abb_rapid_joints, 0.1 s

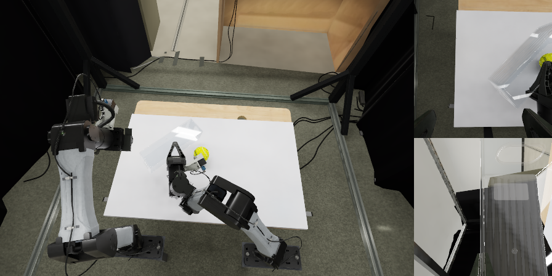R joints 63 128 59 85 53 87, 343 129 170, 97 15 17, 14 21 -97, 3. L joints 12 78 98 -83 6 10, 278 293 304, 47 -1 -88, 1 -100 1, 92. Camera -80 -20 962, 50 3 -86, 7 -100 0
T_ROB_R: MoveAbsJ [62.8,127.5,58.8,84.9,53.0,87.3], vmax, fine, tool0;
T_ROB_R: g_MoveTo 2.8;
T_ROB_L: MoveAbsJ [12.4,77.6,98.4,-83.5,6.2,10.3], vmax, fine, tool0;
T_ROB_L: g_MoveTo 92.2;

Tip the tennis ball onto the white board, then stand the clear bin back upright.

T_ROB_R: MoveAbsJ [63.0,130.3,57.2,84.8,53.0,86.6], vmax, fine, tool0;
T_ROB_R: g_MoveTo 0.0;
